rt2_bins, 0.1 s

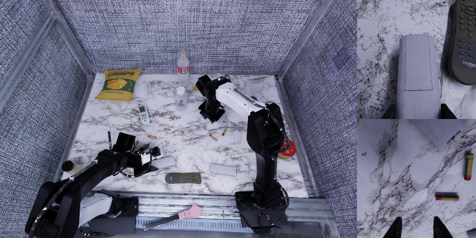R 360 -132 92, 1 0 -100, -71 -71 -1, 34. L 169 140 46, 7 -65 -76, -99 -16 5, 45. Camera -100 20 882, 51 0 -86, -5 -100 -3

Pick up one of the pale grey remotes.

0 128 128 128 128 128 128 162 133 112 127 129 130 140 201
